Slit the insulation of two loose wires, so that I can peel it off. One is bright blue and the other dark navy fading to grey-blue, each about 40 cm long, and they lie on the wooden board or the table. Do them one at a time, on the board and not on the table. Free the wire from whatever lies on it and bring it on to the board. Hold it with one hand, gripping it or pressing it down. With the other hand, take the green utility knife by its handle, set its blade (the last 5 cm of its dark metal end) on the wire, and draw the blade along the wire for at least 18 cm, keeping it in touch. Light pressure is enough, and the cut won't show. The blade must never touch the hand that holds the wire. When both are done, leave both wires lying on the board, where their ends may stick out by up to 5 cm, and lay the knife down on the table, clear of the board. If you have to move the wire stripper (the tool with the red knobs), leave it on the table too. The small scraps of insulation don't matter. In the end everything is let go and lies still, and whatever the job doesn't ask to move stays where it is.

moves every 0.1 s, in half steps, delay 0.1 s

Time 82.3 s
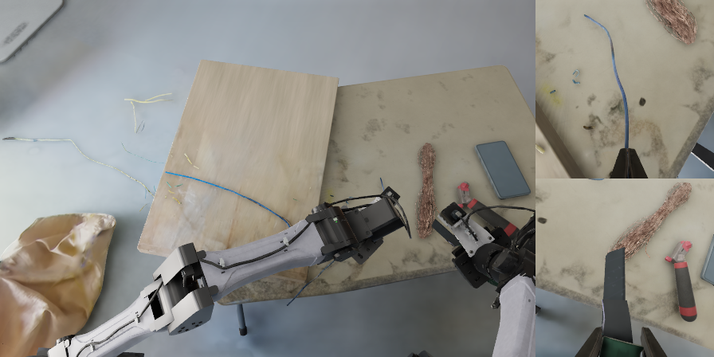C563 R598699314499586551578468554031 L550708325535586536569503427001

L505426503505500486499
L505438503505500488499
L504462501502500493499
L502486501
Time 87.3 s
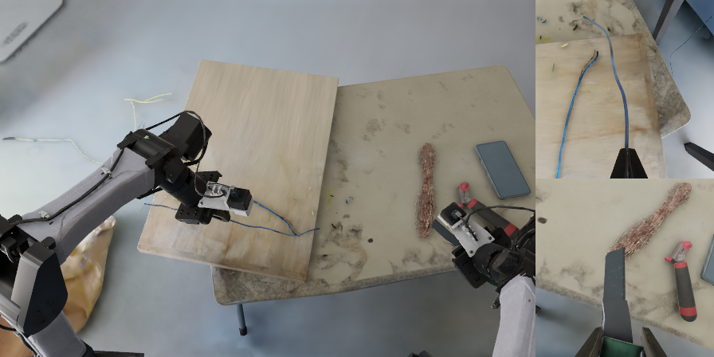C563 R598699314499586551578468554031 L480694325551584482470498405001

L489534480502510491499
L501544496505504488499
L506560498505500488499
L509540502503500489499
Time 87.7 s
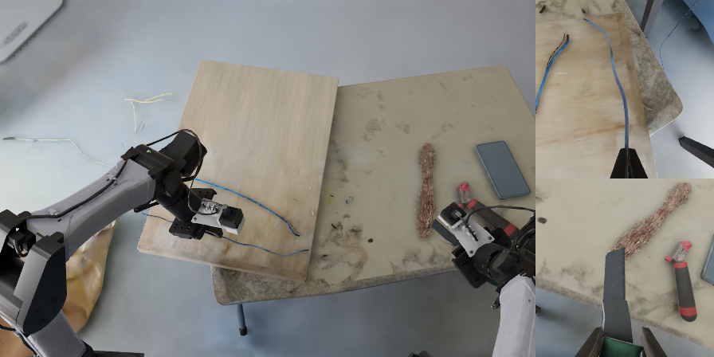C563 R598699314499586551578468554031 L476704321549584478465495406001

L512538507503498489499
L513536509503498489499
L509542502499498490499
L508538500498496492499
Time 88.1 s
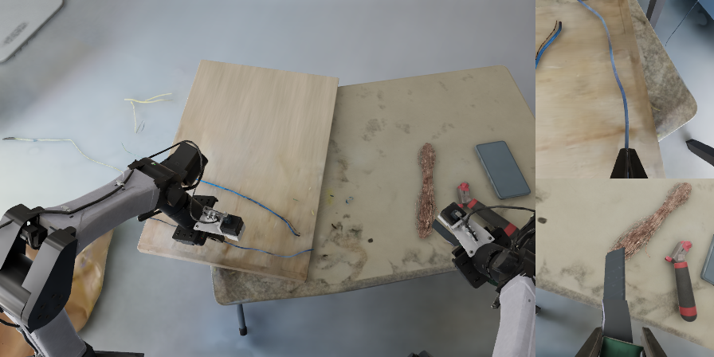C563 R598699314499586551578468554031 L476713321550584479465498406001

L508520500500496492499
L508512500500496492499
L508510500498498492499
L505514497496498493499
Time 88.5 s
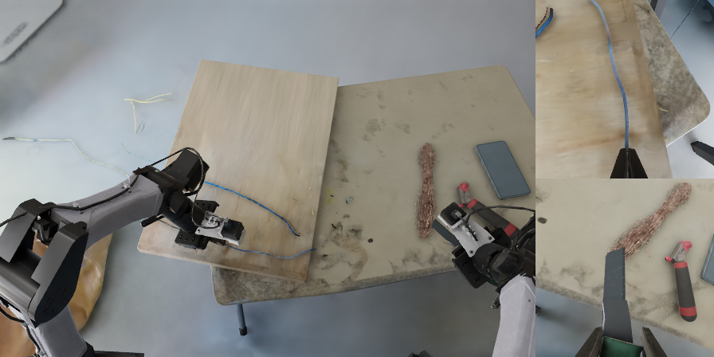C563 R598699314499586551578468554031 L476718322551584481465500406001

L505516495494496493499
L504514491495496495499
L504510493494496493499
L505510495494496493499
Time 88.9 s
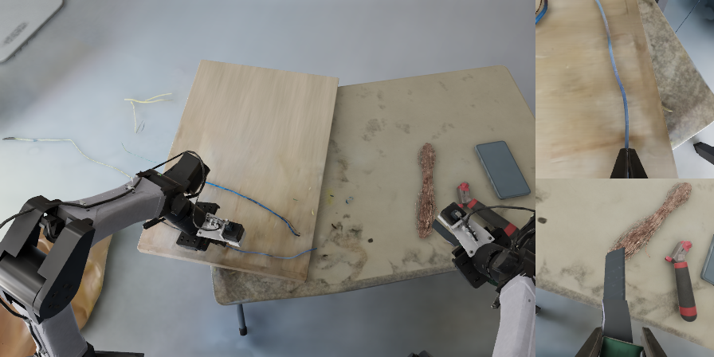C563 R598699314499586551578468554031 L476721322551584481465500406001

L505506495495496495499
L504502493495496495499
L504496493495496495499
L502496491493496496499
